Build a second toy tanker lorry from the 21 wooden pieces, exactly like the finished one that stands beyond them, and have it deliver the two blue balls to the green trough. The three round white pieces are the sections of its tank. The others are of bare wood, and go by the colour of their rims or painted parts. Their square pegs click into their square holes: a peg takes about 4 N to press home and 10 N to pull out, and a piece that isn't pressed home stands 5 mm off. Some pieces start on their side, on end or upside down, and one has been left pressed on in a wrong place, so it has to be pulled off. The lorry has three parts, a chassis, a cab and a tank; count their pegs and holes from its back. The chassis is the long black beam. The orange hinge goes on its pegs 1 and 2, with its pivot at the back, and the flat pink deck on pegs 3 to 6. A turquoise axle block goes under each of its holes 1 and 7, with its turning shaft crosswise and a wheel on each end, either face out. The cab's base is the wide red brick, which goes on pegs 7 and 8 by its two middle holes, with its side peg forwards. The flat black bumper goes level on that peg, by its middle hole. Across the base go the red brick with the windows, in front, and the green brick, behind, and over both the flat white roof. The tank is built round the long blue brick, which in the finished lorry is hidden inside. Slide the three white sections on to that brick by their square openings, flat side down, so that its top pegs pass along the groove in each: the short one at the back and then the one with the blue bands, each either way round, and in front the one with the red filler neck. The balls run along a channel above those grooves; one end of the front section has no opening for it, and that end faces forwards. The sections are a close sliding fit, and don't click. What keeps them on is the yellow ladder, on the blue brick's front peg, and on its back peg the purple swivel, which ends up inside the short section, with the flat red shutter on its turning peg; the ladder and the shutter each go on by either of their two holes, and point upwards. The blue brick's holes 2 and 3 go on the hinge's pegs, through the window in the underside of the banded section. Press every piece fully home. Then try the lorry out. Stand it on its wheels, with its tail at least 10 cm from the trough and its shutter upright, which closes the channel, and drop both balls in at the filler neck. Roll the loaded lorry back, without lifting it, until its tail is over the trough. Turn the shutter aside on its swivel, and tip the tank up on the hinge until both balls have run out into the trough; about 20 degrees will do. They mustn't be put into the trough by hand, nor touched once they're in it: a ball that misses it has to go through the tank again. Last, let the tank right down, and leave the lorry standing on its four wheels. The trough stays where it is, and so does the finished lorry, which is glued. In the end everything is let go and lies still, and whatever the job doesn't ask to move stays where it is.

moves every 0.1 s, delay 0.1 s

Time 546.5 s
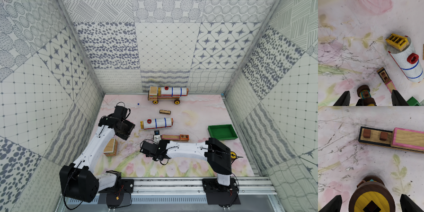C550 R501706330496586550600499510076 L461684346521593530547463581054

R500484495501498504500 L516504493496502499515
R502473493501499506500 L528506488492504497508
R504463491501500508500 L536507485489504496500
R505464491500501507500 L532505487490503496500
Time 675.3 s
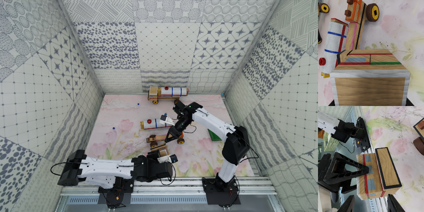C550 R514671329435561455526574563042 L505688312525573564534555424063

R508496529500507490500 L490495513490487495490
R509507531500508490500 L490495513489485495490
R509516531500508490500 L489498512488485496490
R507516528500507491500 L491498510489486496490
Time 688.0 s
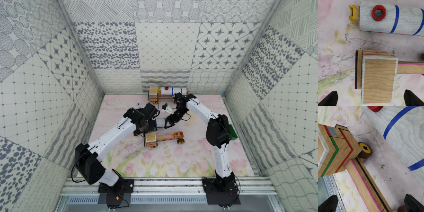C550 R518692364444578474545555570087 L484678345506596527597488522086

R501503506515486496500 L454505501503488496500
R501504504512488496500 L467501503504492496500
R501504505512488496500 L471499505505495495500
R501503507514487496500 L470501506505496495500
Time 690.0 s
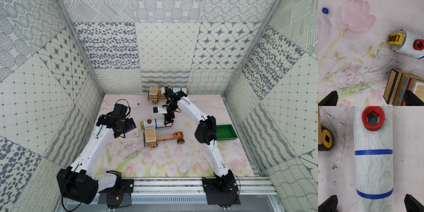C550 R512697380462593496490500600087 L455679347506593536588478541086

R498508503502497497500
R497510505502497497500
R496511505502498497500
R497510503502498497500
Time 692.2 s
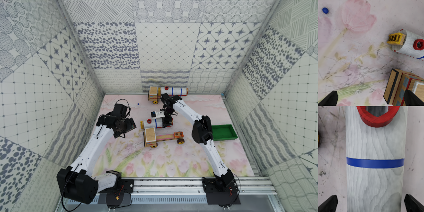C550 R508709380466594495485500599087 L455679347506593535588478542086

R494511502
R495514500
R495511500
R496511499
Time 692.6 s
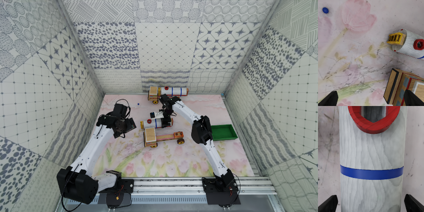C550 R507712381465594496485498599087 L455679347506593535588478542086

R497512498499503499500
R497513498499503499500
R497511499499503500500
R497508499
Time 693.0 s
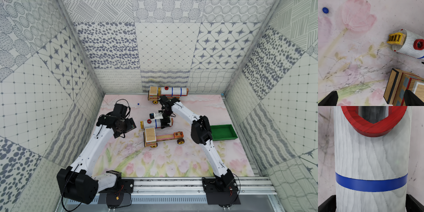C550 R506714380465594497486498599087 L455679347506593535588478542086

R499505499
R499504499
R500504498
R500504498
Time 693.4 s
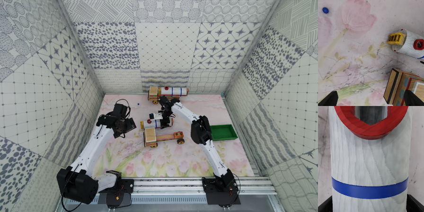C550 R505715381465594497486498599087 L455679347506593535588478542086

R500503498
hold
hold
hold
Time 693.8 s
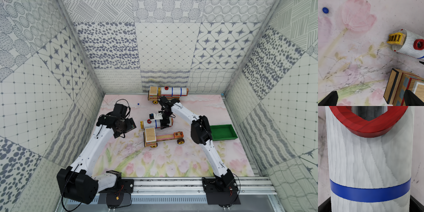C550 R506716380465594497488499599087 L455679347506593535588478542086

R500500499499500500460
R500500499499499500460
R500500499500499500460
R499500500500499500460
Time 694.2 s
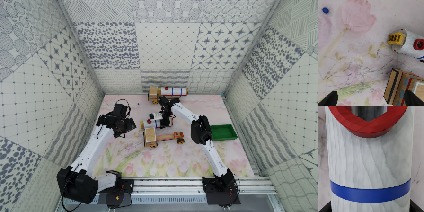C550 R506716380465594497488499599076 L455679347506593535588478542086

R499500501500499500460
hold
hold
hold
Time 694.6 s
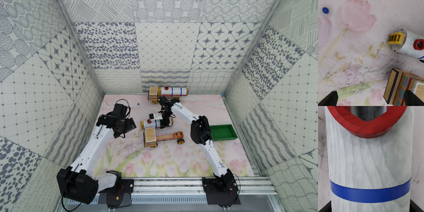C550 R506716380466594496488500599076 L455679347506593535588478542086

hold
R499491500502500501490 L508498496502502501500
R499482500503500502490 L516495492503503502500
R502477500503500502490 L528491486505505503500
R504471501503500502490 L534488481507506504500
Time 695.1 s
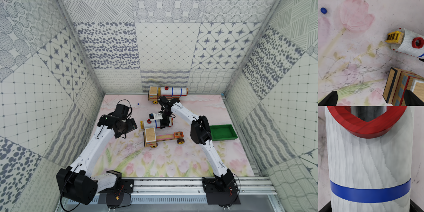C550 R506716380466594496488500599076 L458678346506593537590479539086

R505466502503500502490 L532487480507504505500
R507461502504500503490 L530489480509504506500
R508456503504500503490 L529491481510503508500
R507452504505500504490 L528490483511504508500
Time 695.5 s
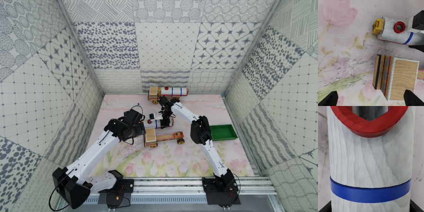C550 R506715379467594495488501599076 L473674339506590544595482525086

R509447503505500504490 L528493484513504509500
R510443505506500505490 L528496485514504509500
R509443507507500506490 L524498489513503509500
R509439507508501507490 L524504490513504509500
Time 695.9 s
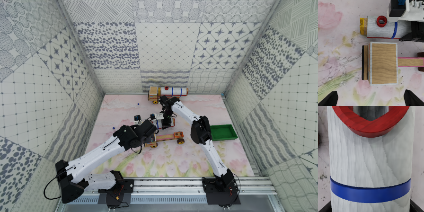C550 R510712377471595491487505599076 L485673332505585553599487511086

R509436505509501508490 L526507489514505510500
R508436504509500508490 L524507490513505509500
R509432502509500508490 L527510490513505508500
R510434501509500508490 L527512491514505508500
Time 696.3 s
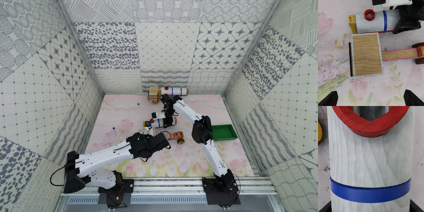C550 R512709378471595492487505599076 L493675328502580561600495502086

R510437500508500508490 L526514491514505507500
R511439499508501508490 L528517489514506507500
R512441497507501507490 L529518490514506506500
R512442495507500507490 L532520488514507507500
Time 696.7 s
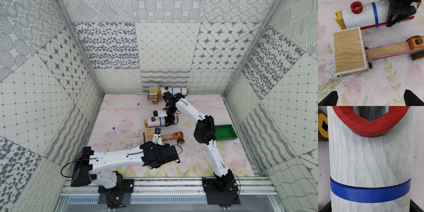C550 R515702377470595493487504599076 L504681324502572570600505493086

R508447497507500507490 L522514493511505504500
R509448496507500507490 L520515493511504504500
R510448495507500507490 L522517492511505503500
R512447494506500507490 L528524488512506505500
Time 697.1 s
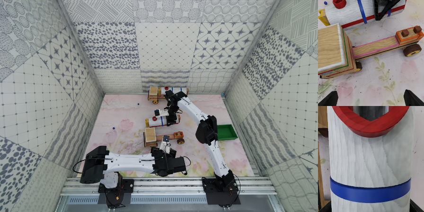C550 R517699376470595492487504599076 L512687321503566576598511487086

R510448496507501507490 L522520490509505505500
R511447495507501507490 L521520491509504504500
R512447493507500507490 L523519491509504502500
R513447491506500507490 L526521488509505503500
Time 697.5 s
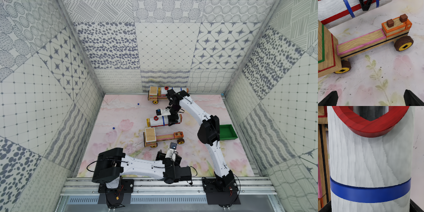C550 R520696375471595492487504599076 L518695318503561579597518482086

R516446488506500506490 L527519488508504502500
R518445486506500506490 L526513490507503500500
R519445482506500506490 L518504495506502498500
R520446481506500506490 L509499497504501498500
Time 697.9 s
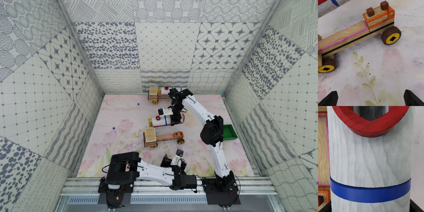C550 R524691372471595491487505599076 L526703314505558582595522479086

R521448479506500506490 L503496499504500499500
R521451478506500506490 L502496499503500500500
R521455475505500506490 L502496499503501500500
R519458475505500506490 L501497499503501501500
